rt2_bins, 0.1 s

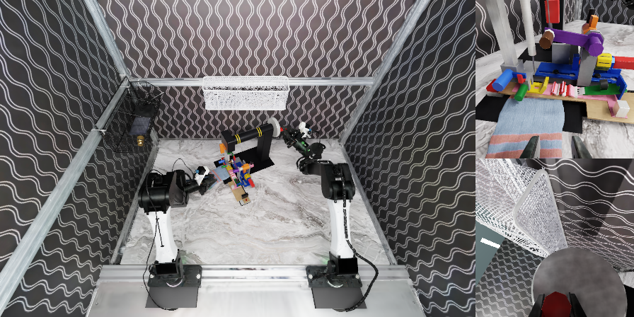R 603 -162 230, 61 70 38, 37 17 -91, 19. L 427 192 53, 54 -81 -22, -83 -55 -1, 28. Camera -125 62 900, 63 0 -78, 0 -100 0

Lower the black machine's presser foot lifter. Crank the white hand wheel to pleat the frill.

0 130 129 134 128 128 128 239 128 128 128 128 128 128 180
